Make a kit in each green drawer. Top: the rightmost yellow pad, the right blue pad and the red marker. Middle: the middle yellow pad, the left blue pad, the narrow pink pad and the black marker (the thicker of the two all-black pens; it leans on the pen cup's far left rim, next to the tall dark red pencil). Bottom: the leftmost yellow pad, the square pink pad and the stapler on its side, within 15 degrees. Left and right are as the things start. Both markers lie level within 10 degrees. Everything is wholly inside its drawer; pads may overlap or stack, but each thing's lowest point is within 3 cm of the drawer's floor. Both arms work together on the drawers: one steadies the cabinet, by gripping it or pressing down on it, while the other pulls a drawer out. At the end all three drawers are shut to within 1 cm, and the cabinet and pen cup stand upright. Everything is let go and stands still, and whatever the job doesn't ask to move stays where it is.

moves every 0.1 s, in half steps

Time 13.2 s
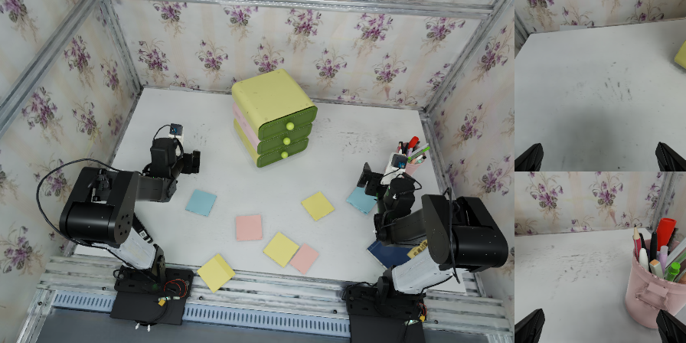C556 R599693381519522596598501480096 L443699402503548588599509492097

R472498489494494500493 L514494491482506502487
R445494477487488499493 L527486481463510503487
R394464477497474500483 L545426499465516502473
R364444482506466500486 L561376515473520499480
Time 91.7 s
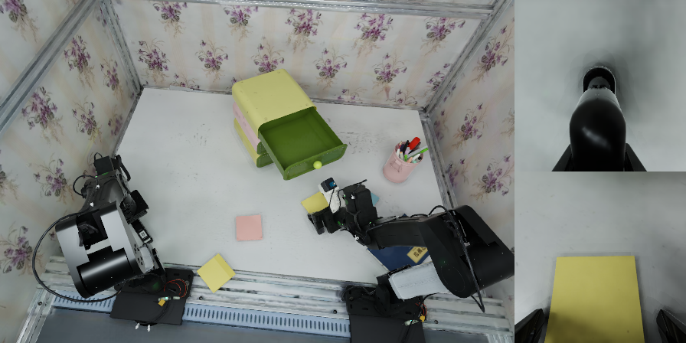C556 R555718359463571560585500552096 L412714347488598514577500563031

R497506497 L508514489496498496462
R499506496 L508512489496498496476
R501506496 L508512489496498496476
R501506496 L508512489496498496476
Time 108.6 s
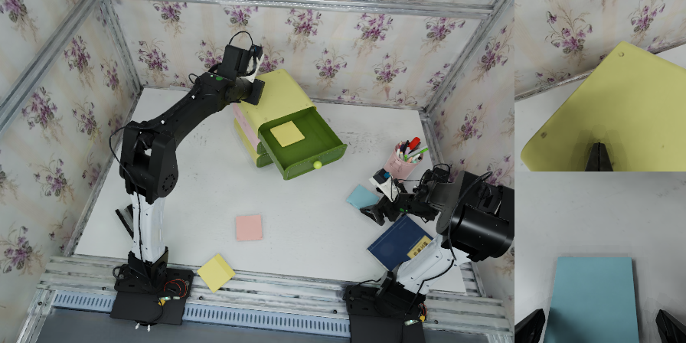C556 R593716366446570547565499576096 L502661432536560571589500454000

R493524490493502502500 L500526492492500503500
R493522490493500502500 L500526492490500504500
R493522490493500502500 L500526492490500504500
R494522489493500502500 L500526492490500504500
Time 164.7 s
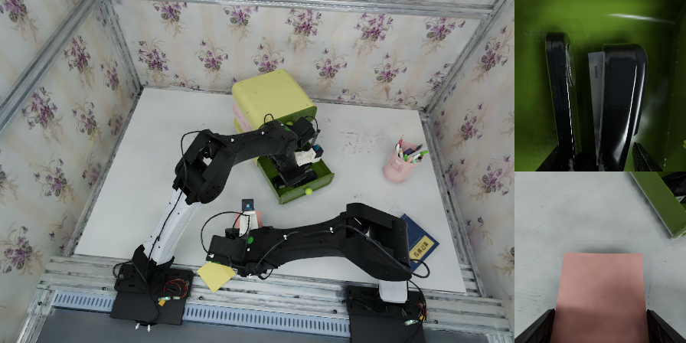C556 R498707336496571570600498508076 L532715384525596508544496410057

L497506494
L499504496
L499502496
L499502496
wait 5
L497462500
L499426501
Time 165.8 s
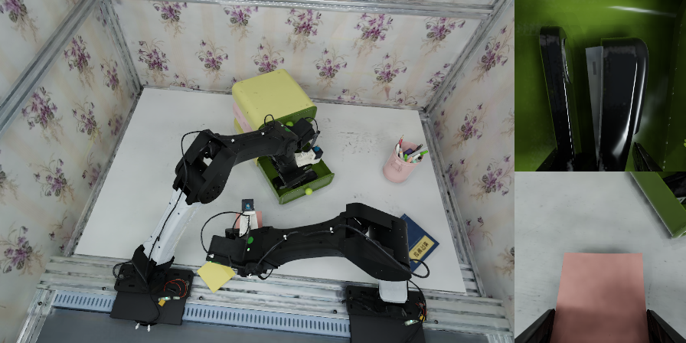C556 R498707336496571570600498508076 L532714383524597507544496410057

L517374525511492489500
L539336552522484474500
L487332516532472464500
L427330471539462457500
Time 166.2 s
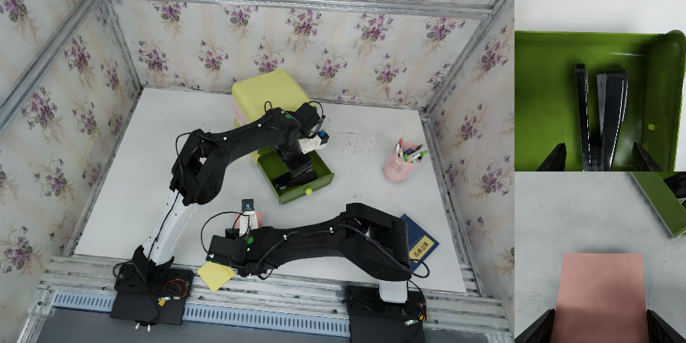C556 R498707336496571570600498508076 L536701386530594513546497411057

L369332459546452450500
L370316496559448437500
L376328544564444431500
L365350567561442434500
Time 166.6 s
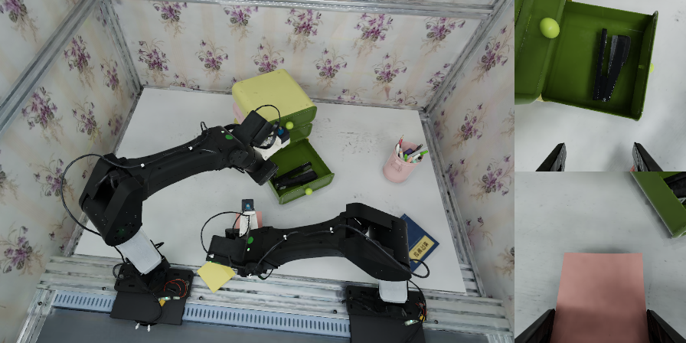C556 R498707336496571570600498508076 L508681373544581538565500424057

R500470517500484497490 L377380570553446445500
R502440535500468494490 L395394559547454457500
R519404569501460501490 L443412547536470468500
R527368599504456513490 L474430539528480477500
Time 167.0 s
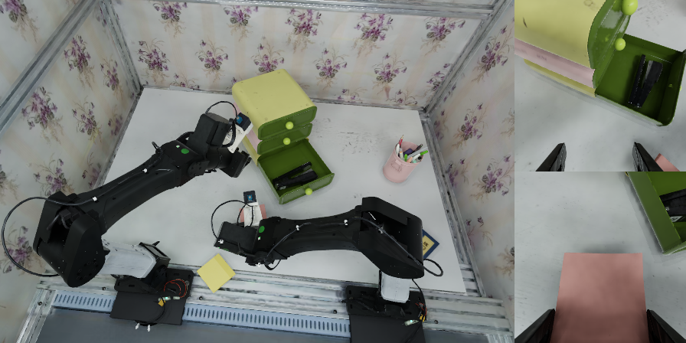C556 R502705340494574567598492517076 L492673378546568557578500437057

R546376617509454517490 L492444531521488484500
R556402624510450515490 L492452526518490487500
R568446622511448511490 L490454524517490488500
R571468622513448510490 L490456524515490490500
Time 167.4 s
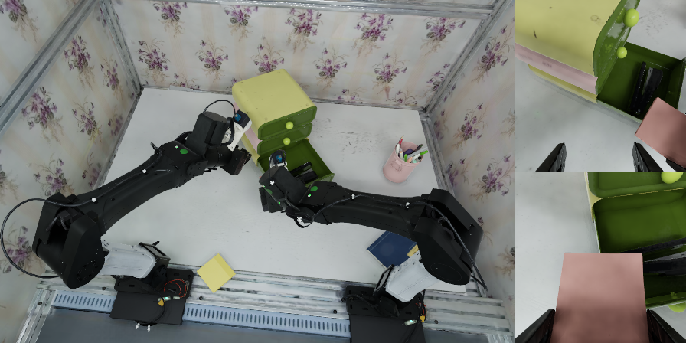C556 R518692361482573565596497529076 L493671379548565560579499438057

R575474626519458512490 L492460520514490491500
R577468636524466515490 L495468514510494493500
R537484623524474515490 L497480509507496496500
R496508608523476514490 L499488504
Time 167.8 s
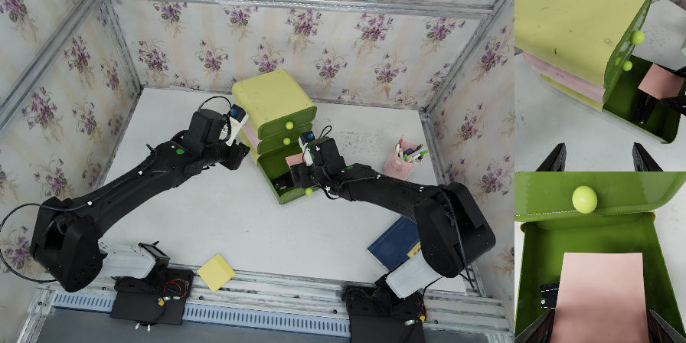C556 R539695381477573565594498535076 L491667381547559565581500441057

R454536581516478510490 L500496503
R440534573514480511490 L500498500
R446506570520488514490
R456500557517492514490
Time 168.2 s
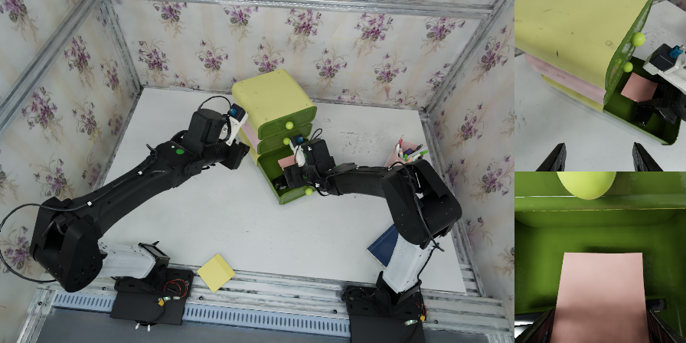C556 R535709390472573563591498542076 L491666382547559566581500442057

R468500539513494510490
R475506529507494507490
R483506517504494504515
R487506507501494504515
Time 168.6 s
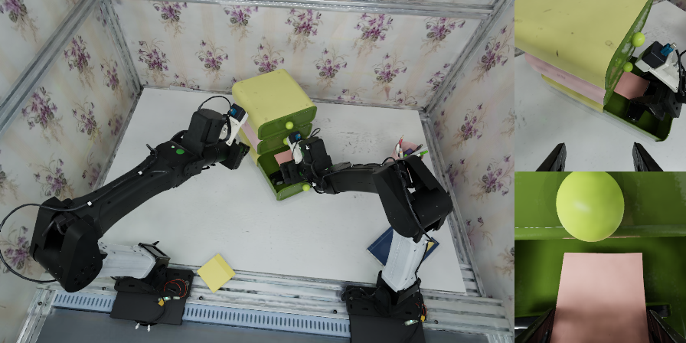C556 R532709395470569566591499542076 L491666382547559566581500442057

R490506502500494503514
R490506499
R492506500
R492506500
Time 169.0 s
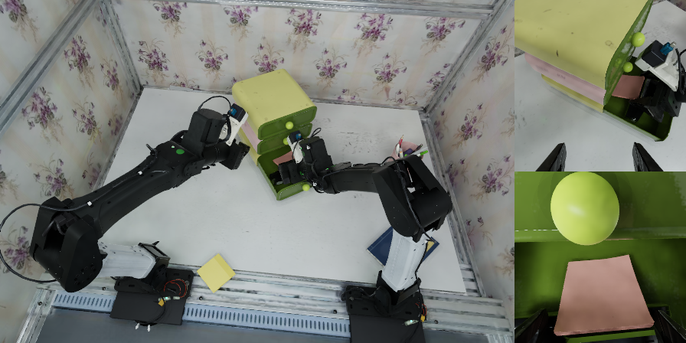C556 R532709395469568566590499543089 L491666382547559566581500442057

R492506500
R493506499
R496506499
R499506496
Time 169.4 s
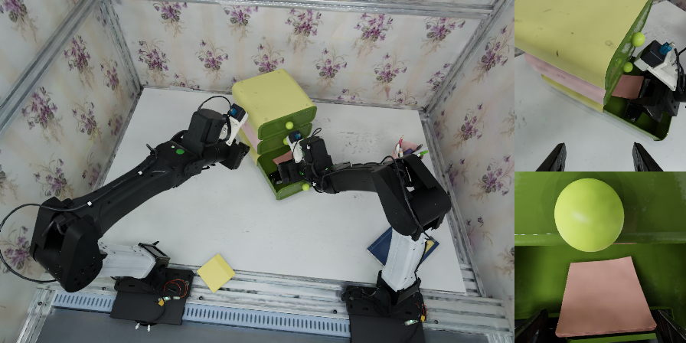C556 R532709396468568566590500544089 L491666382547559566581500442057

R499506496
R500506494
R500506494
R500506494
R500506494
R500506494
R500506494
R500506494
R500506494
R515484467491502494500
R532464439484502490500
R538414415490506493500
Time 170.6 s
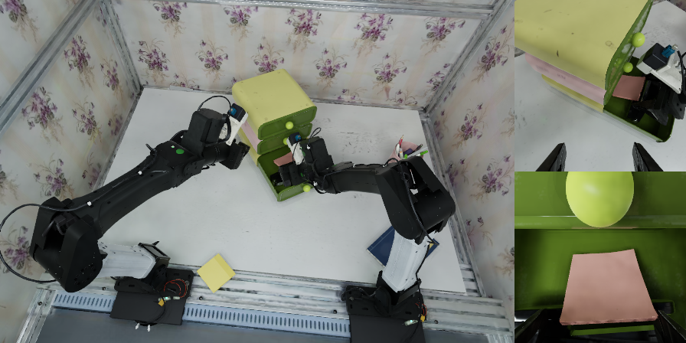C556 R533709393469571563589500545090 L491666382547559566581500442057

R540366405501512501500
R494366397514510508500
R453388390520506511500
R423436381516504510500
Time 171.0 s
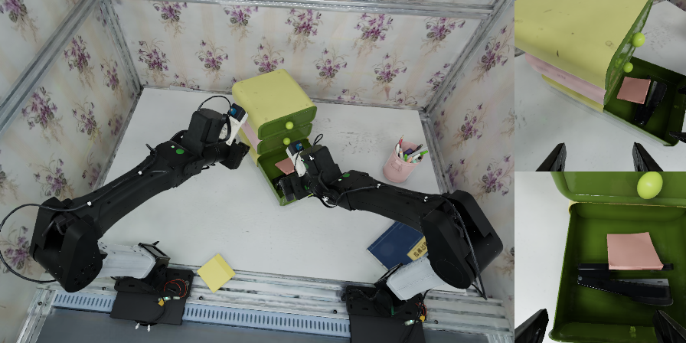C556 R529695369467574558586498551090 L491666382547559566581500442057

R421466381511506511500
R419472391514508514505
R415470398517510520505
R407474401517510522500
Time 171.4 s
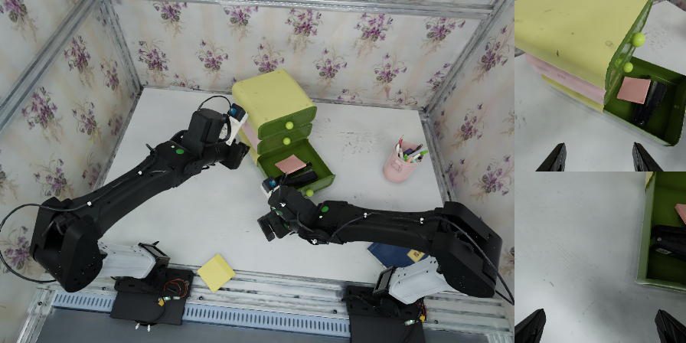C556 R514699343464577552579496561094 L491666382547559566581500442057

R401482404515510525500
R400498405512510522500
R390498407512510525500
R377490408512508531500
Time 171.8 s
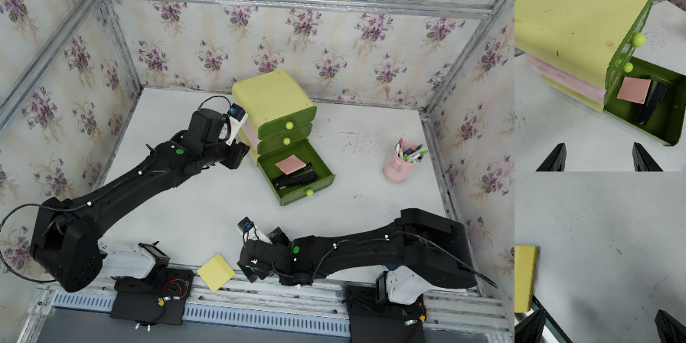C556 R503708323464579549573491567094 L491666382547559566581500442057

R371486406510506532500
R381480421509508534500
R389474437506508534500
R419458474506512534500
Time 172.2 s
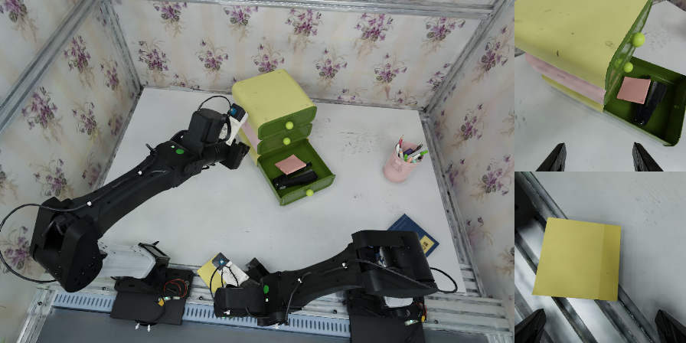C556 R487716303460579547567490573094 L491666382547559566581500442057

R445450502505516532500
R462444519506516531500
R462442522506516531500
R464442523507514530500
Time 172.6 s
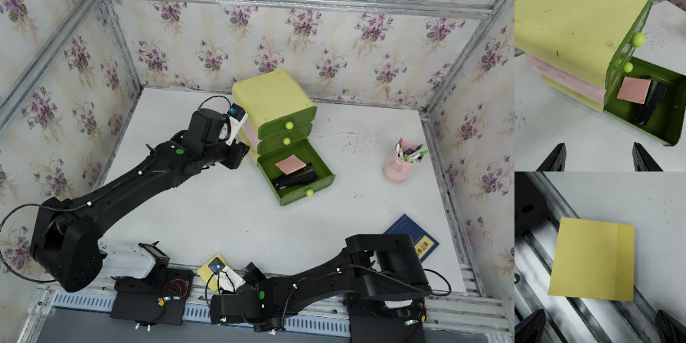C556 R486716302460578547568491572094 L491666382547559566581500442057

R465444522506514528500
R465446516505512527500
R468452510503508523500
R479462507502506518500
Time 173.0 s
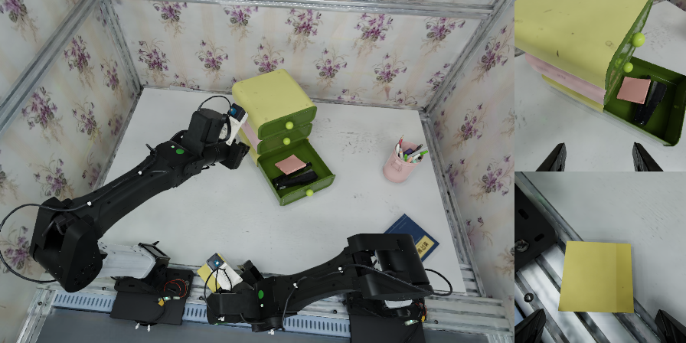C556 R482712303455573551572496569094 L491666382547559566581500442057

R489476506502502510500
R497492503
R501504501
R504506499
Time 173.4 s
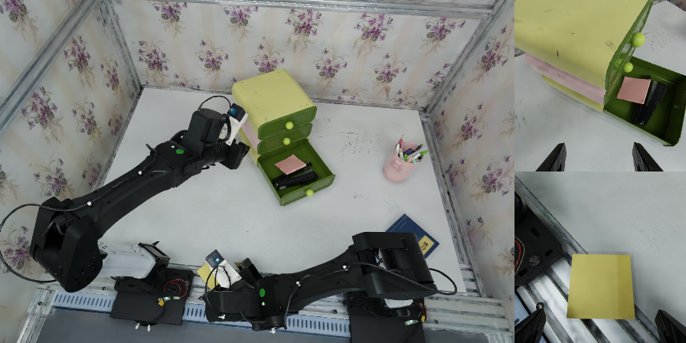C556 R480709304453571552573499568094 L491666382547559566581500442057

R504508499
R504508499
R504508499
R504508499
R504506499
R504506499
R504506499
R490520507499500501500
R478536517497502503500
R479552516
R486564509499502499500
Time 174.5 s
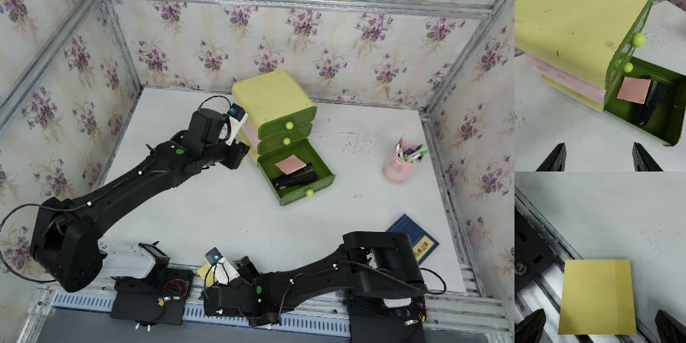C556 R479712306453571553574499567094 L491666382547559566581500442057

R493552499499498499500
R497542497
R499530496
R500524494
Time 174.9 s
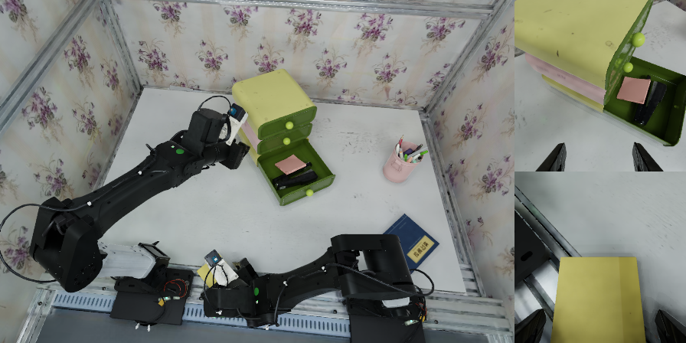C556 R478717307453571553574499567094 L491666382547559566581500442057

R501520496
R501520496
R504520496
R504522496
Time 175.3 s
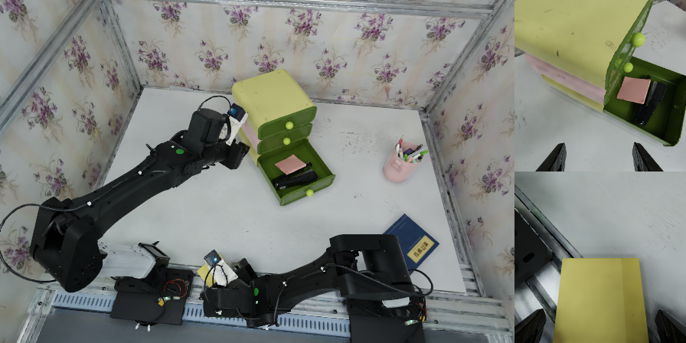C556 R478718307453570553574500567094 L491666382547559566581500442057

R506520497
R503512497
R506512497
R507512498500500494500
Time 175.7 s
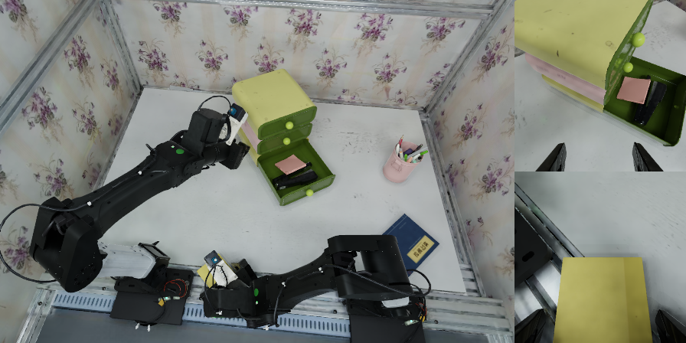C556 R478718307452570552574501567094 L491666382547559566581500442057

R508512500500500494500
R508510500500500494500
R508510500500500494500
R508510500500500494500
R508510500500500494500
R508510500500500494500
R508510500500500494500
R508510500500500494460
R508510500500500494460
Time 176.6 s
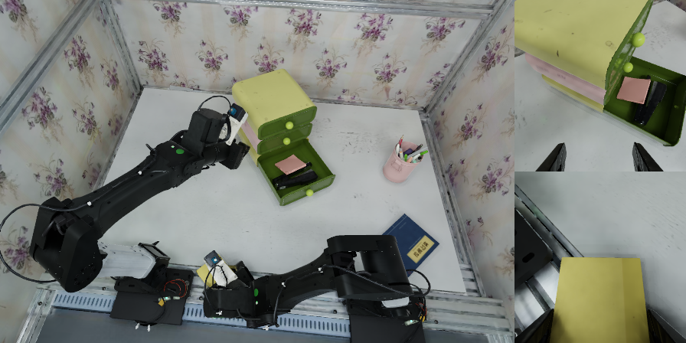C556 R477718307452570553574500567076 L491666382547559566581500442057

R507508498500500494460
R507508498497500494460
R507508498497500494460
R514498483
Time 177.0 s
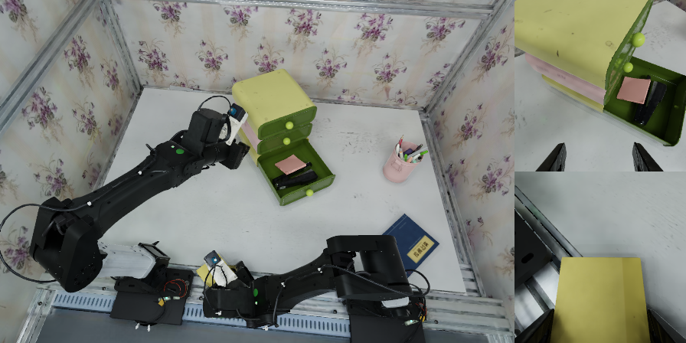C556 R477718307452570553574500567076 L491666382547559566581500442057

R521488467
R529472461
R533454451
R529434450500494497490
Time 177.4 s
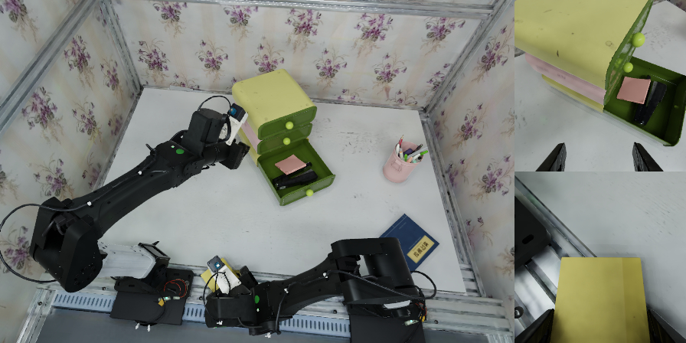C556 R481718304456571554575497566076 L491666382547559566581500442057

R518416464
R504422482499500510490
R486428495499504518490
R469430498499504527490
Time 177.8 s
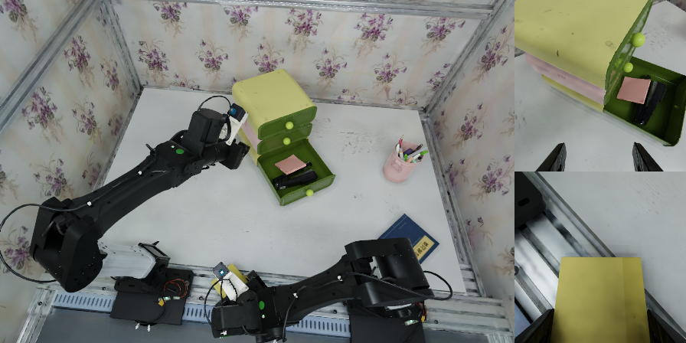C556 R488716299463577552572489568076 L491666382547559566581500442057

R463432498500504528490
R462432499500504528490
R460432498500504528490
R460434498499502530490
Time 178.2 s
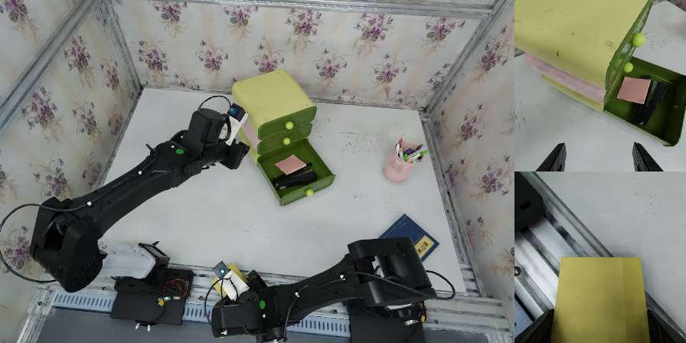C556 R488714299461576552573491568076 L491666382547559566581500442057

R462442499499502527490
R472460500500502520490
R482482502503502511490
R492496503
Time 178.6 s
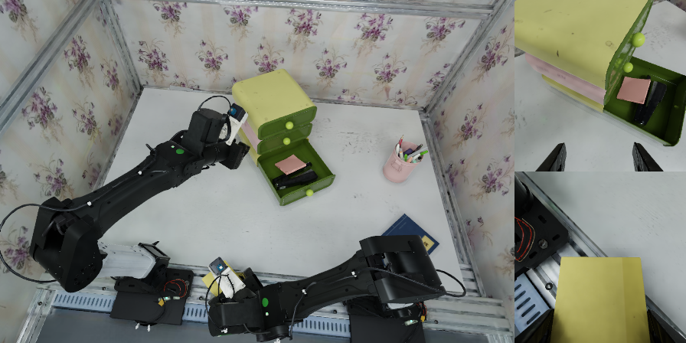C556 R483707299454572552574499567076 L491666382547559566581500442057

R499502501
R501506501
R503506500
R503508500
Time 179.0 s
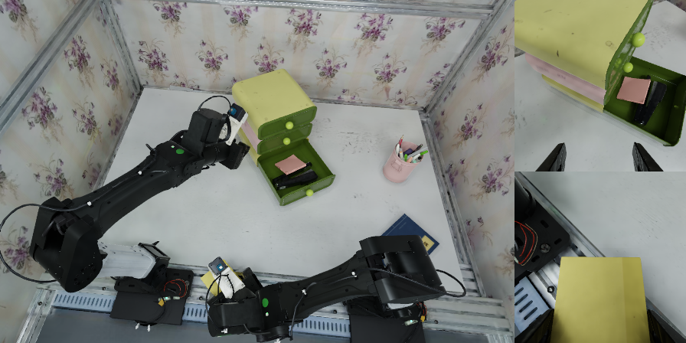C556 R483707299453571553574499567076 L491666382547559566581500442057

R504508501
R504508501
R504508501
R504508501
R504508501
R522498529501498496490
R539486557501498493490
R566470595500500494490
R577444619500502500490
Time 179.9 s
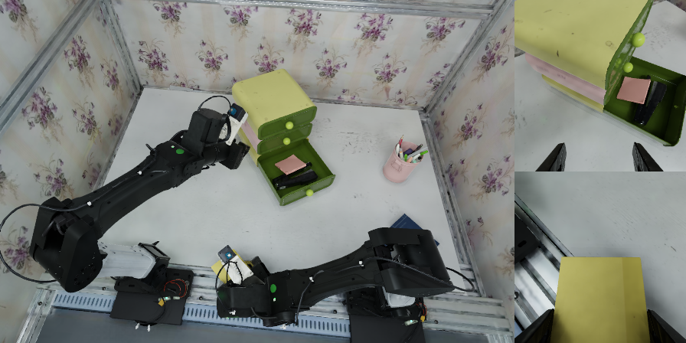C556 R489707306458572555575495566076 L491666382547559566581500442057

R580434628499502504490
R575438623499498504490
R574448622497496503490
R574456619499494501490
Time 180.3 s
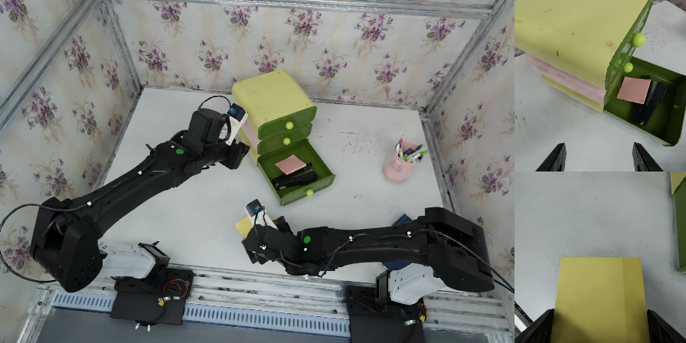C556 R505696334462571559582497557076 L491666382547559566581500442057

R572460621499494504490
R570462621502492507490
R570470623503494508490
R567474626506494508490
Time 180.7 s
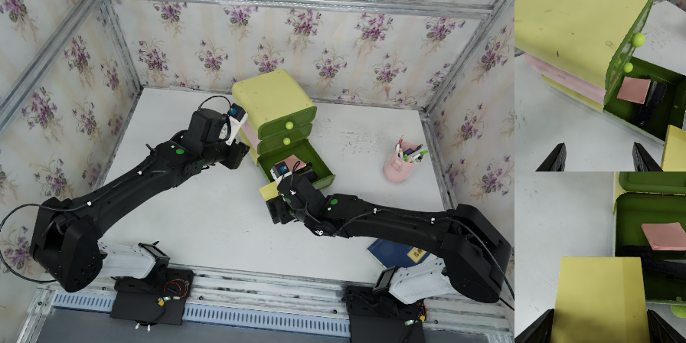C556 R522692357467571563587497549076 L491666382547559566581500442057

R567482632507496510490
R566488639507498510490
R542506635507498510490
R515512628510496510490
